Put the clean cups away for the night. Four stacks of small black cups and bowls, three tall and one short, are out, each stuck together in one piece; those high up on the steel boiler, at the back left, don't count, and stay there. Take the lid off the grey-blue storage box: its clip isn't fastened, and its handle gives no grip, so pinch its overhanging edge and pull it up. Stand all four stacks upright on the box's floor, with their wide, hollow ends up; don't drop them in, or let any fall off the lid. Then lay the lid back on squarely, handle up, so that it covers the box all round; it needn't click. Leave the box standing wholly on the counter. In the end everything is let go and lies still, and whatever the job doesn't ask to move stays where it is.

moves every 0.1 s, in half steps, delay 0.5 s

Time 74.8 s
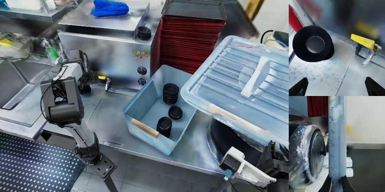C548 R574591298528500596500400500015 L420663422486584553598502522094

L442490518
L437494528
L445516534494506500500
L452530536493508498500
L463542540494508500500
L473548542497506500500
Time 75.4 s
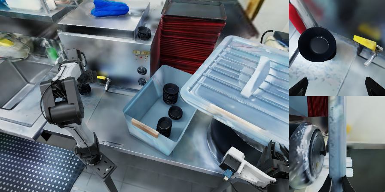C548 R574591298528500596500400500015 L416662422486583553597502524094

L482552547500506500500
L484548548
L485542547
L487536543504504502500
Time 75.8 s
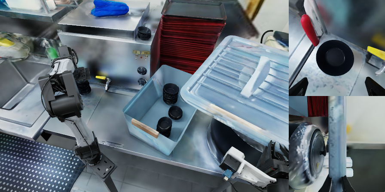C548 R574591298528500596500400500015 L407662426485584553597502524094

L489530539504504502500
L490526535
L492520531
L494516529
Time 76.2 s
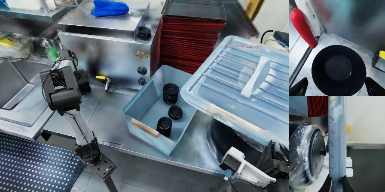C548 R574591298528500596500400500015 L405670430487585550597501523094

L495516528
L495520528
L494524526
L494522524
